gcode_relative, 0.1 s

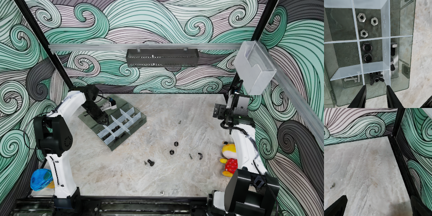R 400 -400 245, 76 -15 -64, -20 -98 0, 92. L 411 246 120, -3 -30 -96, -69 -69 23, 29. Camera -109 -85 866, 64 1 -76, 1 -100 -1

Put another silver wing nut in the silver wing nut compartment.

T2 G91 G1 X0.9 Y-9.0 Z0.1 A-0.2 B-0.7 C0.0 S30.0
